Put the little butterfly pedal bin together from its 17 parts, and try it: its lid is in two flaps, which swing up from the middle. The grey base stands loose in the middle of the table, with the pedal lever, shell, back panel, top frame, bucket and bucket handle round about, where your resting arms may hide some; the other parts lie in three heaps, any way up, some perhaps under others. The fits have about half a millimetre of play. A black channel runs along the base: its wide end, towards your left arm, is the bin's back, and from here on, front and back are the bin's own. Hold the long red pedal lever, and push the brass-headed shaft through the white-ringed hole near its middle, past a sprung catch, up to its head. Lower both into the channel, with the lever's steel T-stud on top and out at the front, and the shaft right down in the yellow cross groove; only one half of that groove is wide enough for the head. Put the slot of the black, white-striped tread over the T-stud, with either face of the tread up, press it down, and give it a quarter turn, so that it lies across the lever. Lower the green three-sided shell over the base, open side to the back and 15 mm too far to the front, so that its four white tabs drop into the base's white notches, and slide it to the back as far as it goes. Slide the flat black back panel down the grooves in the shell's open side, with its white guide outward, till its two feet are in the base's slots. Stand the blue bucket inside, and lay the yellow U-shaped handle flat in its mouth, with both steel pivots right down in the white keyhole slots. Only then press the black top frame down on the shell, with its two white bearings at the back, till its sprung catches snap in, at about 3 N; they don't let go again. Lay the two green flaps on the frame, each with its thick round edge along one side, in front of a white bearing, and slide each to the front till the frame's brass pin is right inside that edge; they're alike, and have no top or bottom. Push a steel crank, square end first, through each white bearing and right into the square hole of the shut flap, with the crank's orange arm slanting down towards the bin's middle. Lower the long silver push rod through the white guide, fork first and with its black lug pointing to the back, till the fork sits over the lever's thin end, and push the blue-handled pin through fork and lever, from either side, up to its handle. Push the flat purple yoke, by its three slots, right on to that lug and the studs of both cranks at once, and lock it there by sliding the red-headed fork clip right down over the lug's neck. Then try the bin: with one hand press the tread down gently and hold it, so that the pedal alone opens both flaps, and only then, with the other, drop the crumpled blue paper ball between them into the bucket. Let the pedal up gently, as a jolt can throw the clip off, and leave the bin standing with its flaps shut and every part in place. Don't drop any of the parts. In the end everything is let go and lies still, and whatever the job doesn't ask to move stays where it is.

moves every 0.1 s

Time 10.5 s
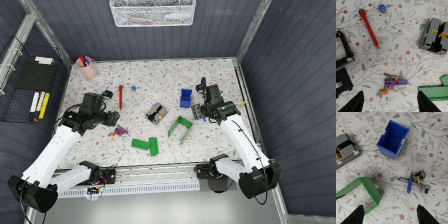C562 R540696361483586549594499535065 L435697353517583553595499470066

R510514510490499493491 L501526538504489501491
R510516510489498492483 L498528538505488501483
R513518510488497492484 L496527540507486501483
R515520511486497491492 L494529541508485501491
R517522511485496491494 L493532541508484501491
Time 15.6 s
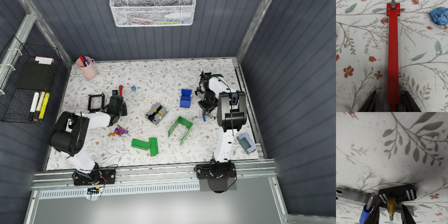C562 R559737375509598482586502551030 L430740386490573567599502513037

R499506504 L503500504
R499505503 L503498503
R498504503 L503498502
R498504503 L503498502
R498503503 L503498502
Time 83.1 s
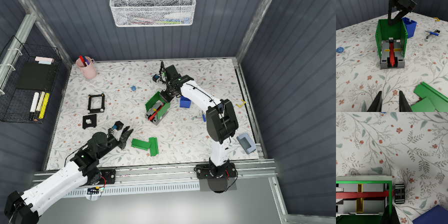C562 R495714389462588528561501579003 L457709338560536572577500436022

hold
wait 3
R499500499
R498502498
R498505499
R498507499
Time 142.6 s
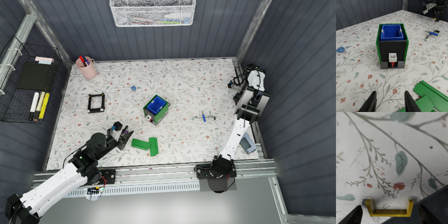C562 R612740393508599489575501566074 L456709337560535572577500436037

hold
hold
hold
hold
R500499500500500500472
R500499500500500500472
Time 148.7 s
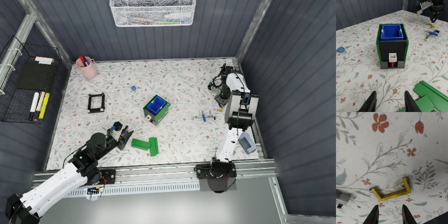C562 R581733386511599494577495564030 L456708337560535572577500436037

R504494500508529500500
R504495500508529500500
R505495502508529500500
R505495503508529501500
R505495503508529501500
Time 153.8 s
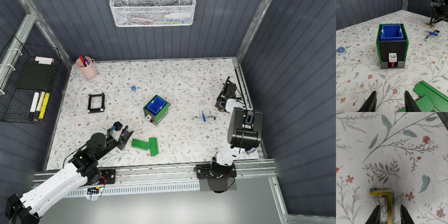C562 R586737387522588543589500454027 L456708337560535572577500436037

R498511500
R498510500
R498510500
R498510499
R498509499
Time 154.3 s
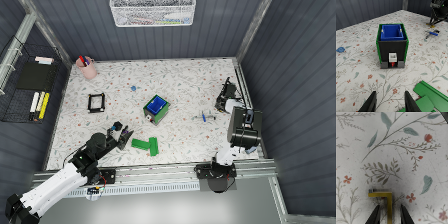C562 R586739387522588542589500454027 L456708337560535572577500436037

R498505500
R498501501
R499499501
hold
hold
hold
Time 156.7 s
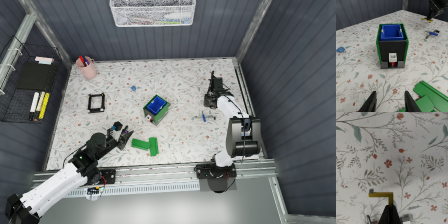C562 R562724386508589544599497488005 L456708337560535572577500436037

R464472495501484502496
R463471495501483503496
R461471494501482503496
R465473494501483503496
R462472495501482503496
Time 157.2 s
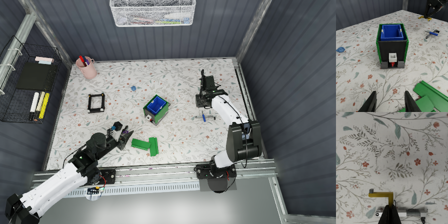C562 R549718384499590545600497508005 L456708337560535572577500436037

R461472496501482503495
R464474498501484503495
R461475499501483503495
R460478501500482503495
R461481502499483502495
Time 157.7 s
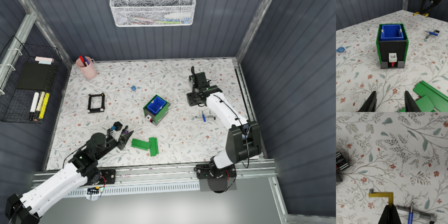C562 R533710383488589545595497531005 L456708337560535572577500436037

R458485503498483502495
R457487502498483502495
R458487501498483502495
R456487501499483503495
R455487500499482503495
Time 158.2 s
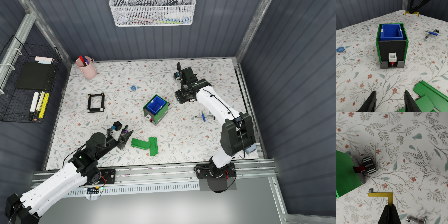C562 R517707385479589540586497551005 L456708337560535572577500436037

R455488499498483503495
R453488497498482503495
R453489495498482502495
R455490493498483502495
R469492494498488502495
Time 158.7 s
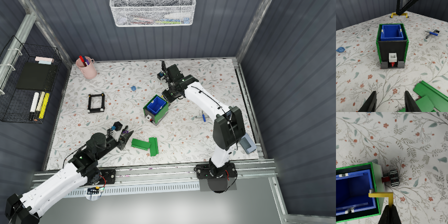C562 R499705384470589535573498568005 L456708337560535572577500436037

R474493493498490502495
R478494494498491502495
R475494494498490503495
R476495494498491503495
R480495494498492503495
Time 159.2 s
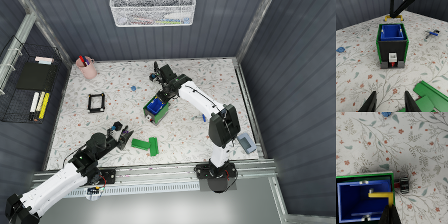C562 R492705382467589531566498575005 L456708337560535572577500436037

R485494495499494503495
R489496496499496503495
R492499498499497503495
R493502498498498503495
R492505498498498503495
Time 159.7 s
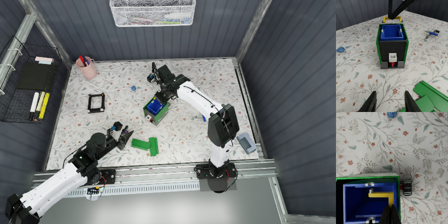C562 R490705382466589530564498577005 L456708337560535572577500436037

R492508498498498503495
R493508498498498503495
R493505498498498503495
R493502498498498503495
R493500498499498503495
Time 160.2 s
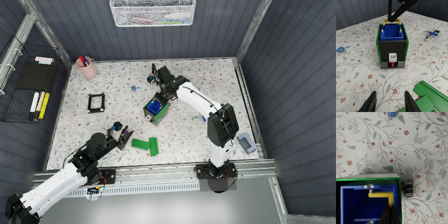C562 R490707382466589530563498577005 L456708337560535572577500436037

R494501498498498503495
R494501497498498502495
R495501497498498502495
R497500498
R498499499
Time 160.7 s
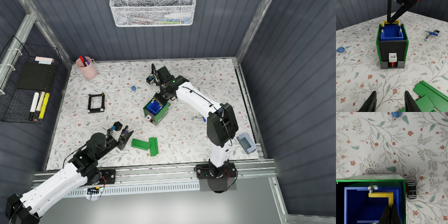C562 R488707381464589528562501578005 L456708337560535572577500436037

hold
hold
hold
R500498501
R500498501
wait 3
R500498501
hold
hold
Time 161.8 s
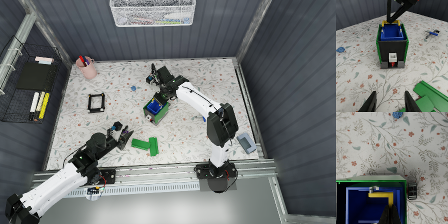C562 R488707381463589528562501579005 L456708337560535572577500436037

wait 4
R501504499
R501507499501500500496
R501507499
R501510498
R501510498502500500496
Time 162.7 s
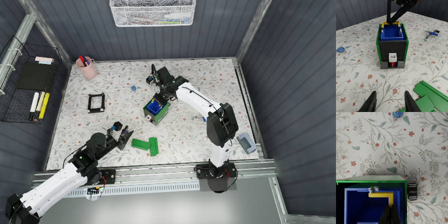C562 R488708381463589528562501579005 L456708337560535572577500436037

R501508498
R501505499
hold
hold
hold
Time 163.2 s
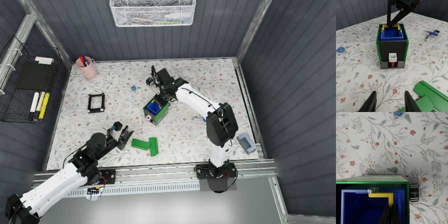C562 R488710381463589528562501579005 L456708337560535572577500436037

R502500499
R503500498
R503500498
R503499498
R502500499
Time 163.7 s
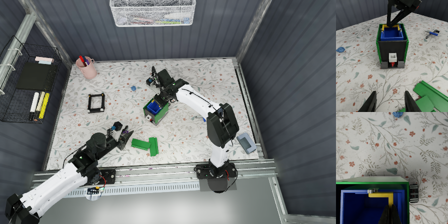C562 R488710381463588529562500579005 L456708337560535572577500436037

R501500499
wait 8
R503499500
R504500500499501500495
R503498502
R502498502
R501498502
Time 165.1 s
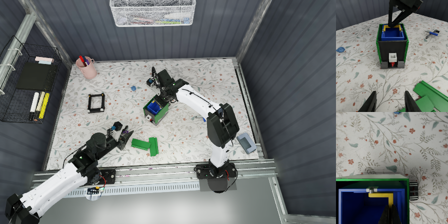C562 R489711380464589529562500579005 L456708337560535572577500436037

R501498502
R501498503
R500497502
R499498502
R499498502
R499498502
R499498501
R499498501
R498498501
R498499501
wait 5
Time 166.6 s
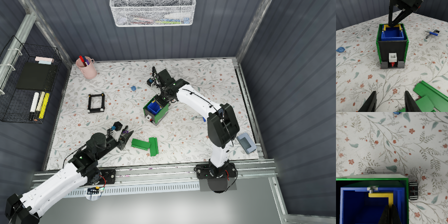C562 R489710380463589529562500579005 L456708337560535572577500436037

R498501500
R497503499
R498506499
R499508499
R500510498
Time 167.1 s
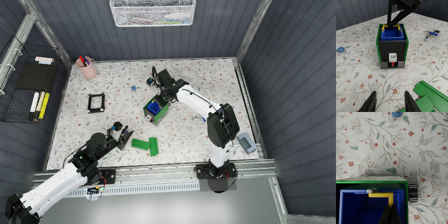C562 R488710381462588530562500579005 L456708337560535572577500436037

R501511498500501499495
R502511497
R504511496
R505511496498501497495
R505510495498501497495
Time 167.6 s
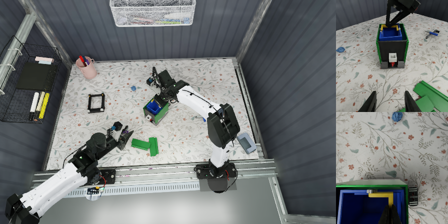C562 R487710382460586532562500579005 L456708337560535572577500436037

R505510495498501496495
R505510495497501496495
R505510495497501496495
R505510495497501496495
R505510495497500497495
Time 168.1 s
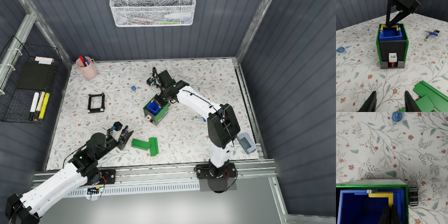C562 R487710381460586532562500578005 L456708337560535572577500436037

R504509495497500497495
R504509495497500497495
R504509495497500497495
R504509495497500497495
R505505498497500496495
R506502500496501496495
R505498501495501496495
R503495503495501496495
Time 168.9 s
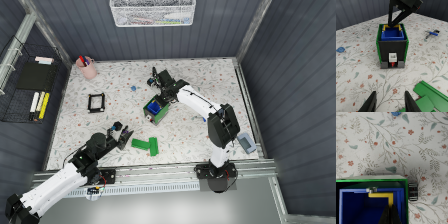C562 R489711380464589529563500578005 L456708337560535572577500436037

R500495506497500498495
R496489508
R495488509502500503495
R494488509502500504495
R494488509502500504495
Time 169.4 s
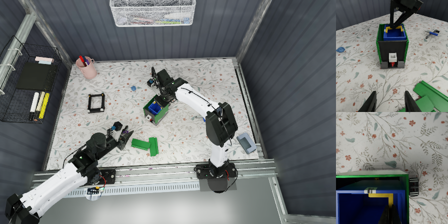C562 R490712379468591526563500578005 L456708337560535572577500436037

R494488509503500504495
R493489508503499504495
R493490508503499504495
R493491507503499504495
R495494506502499503495
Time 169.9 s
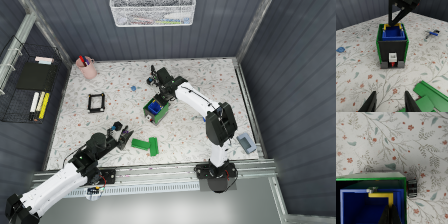C562 R489710380467590527563500578005 L456708337560535572577500436037

R496497504501499503495
R497498503
R497499502
R498500501
hold
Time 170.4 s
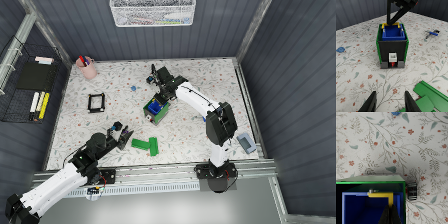C562 R488709381464589527563501578005 L456708337560535572577500436037

hold
hold
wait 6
R502502497501500500495
R504504496502500500495
R506504494503500501495
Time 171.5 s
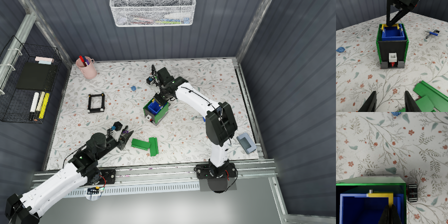C562 R488710382463589528562501578005 L456709337560535572577500436037

R506500495
R506500494
R505500495
R505500494
R506500495
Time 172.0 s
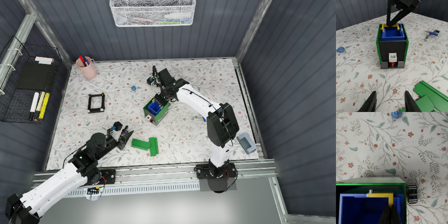C562 R488710382462587530562501578005 L456709337560535572577500436037

R506500495
R506500495
R504500495
R504500496
R503500498
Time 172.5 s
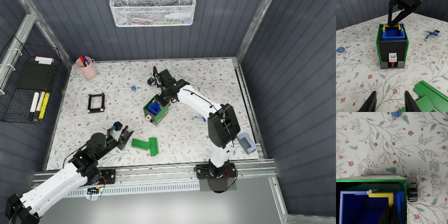C562 R489710381462587530562500578005 L456709337560535572577500436037

R503500499
R502500499
R502500499
hold
hold
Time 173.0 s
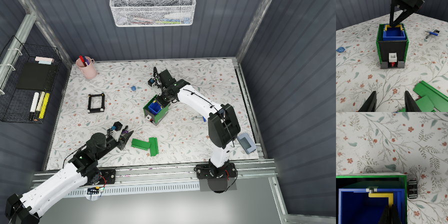C562 R490711380464589529562500578005 L456709337560535572577500436037

R498498502
R497497503
R497497503
R497497503
R498497503
R498497503
R498497503
R497497502
R498498502
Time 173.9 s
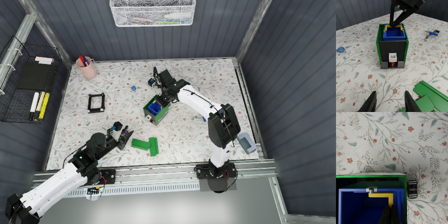C562 R490711380464589529562500578005 L456709337560535572577500436037

R498498501
R499498502
R499499501
R499500501
R499501500
R500503499
R501504498
R502504497
R502504497
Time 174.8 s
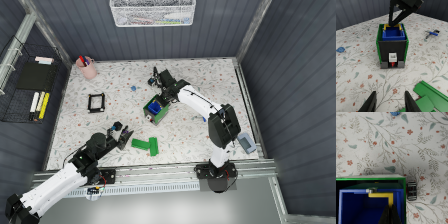C562 R489710381463588530562500578005 L456709337560535572577500436037

R502504497
R502504497
R502504497
R502504498
R501503498
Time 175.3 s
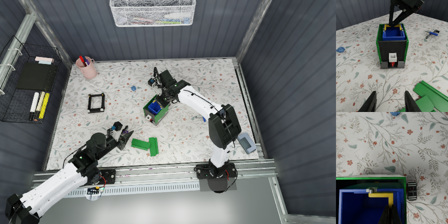C562 R490710380462587531562499578005 L456709337560535572577500436037

R501503498
R501503498
R501503498
R501503498
R501503498
R501502499
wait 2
